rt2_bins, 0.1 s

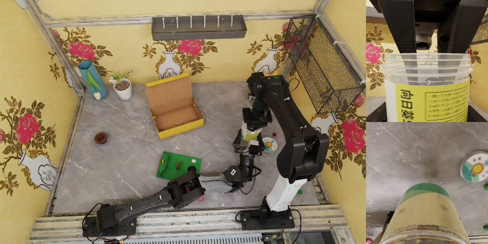R 322 -274 184, -3 -1 -100, -6 -100 2, 23. L 314 -270 150, 89 -19 40, -20 -98 -2, 72. Camera -122 11 919, 55 0 -84, -3 -100 -2

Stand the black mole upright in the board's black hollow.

0 127 128 135 128 128 128 204 128 128 128 128 128 128 78
